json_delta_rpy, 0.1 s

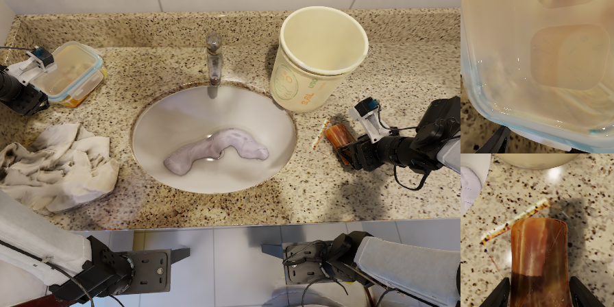R 262 -327 33, 45 21 -87, 42 -91 0, 63. L 417 476 54, 34 16 -93, -56 -76 -34, 56. Camera 54 3 564, 35 -4 -94, -5 -100 2

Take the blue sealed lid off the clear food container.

{"right": {"position": {"x": 1.8, "y": -6.1, "z": 8.5}, "rotation": {"roll": 0.0, "pitch": -0.4, "yaw": -0.6}, "grip": 0.53}, "left": {"grip": 0.46}}
